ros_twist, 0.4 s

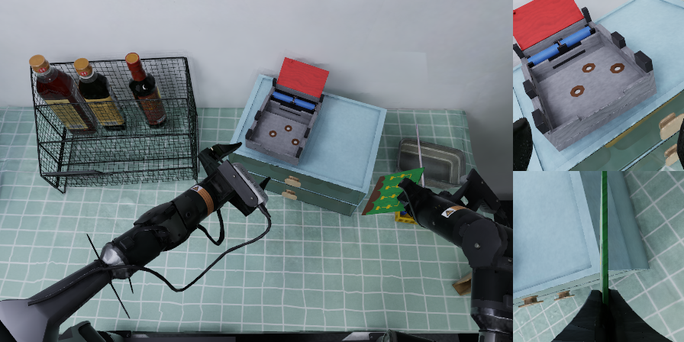R 262 -290 267, 60 17 -78, -48 -71 -52, 2. L 331 5 263, 70 -59 -41, -71 -63 -30, 80. Camera -1 1 937, 43 -1 -90, 0 -100 1

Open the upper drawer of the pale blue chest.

right_twist: {linear: {x: -0.024, y: -0.138, z: -0.049}, angular: {x: -0.27, y: 0.12, z: -0.30}}
right_gripper: {position: 0.000}
left_twist: {linear: {x: 0.023, y: -0.051, z: -0.050}, angular: {x: -0.02, y: 0.39, z: 0.28}}
left_gripper: {position: 0.080}
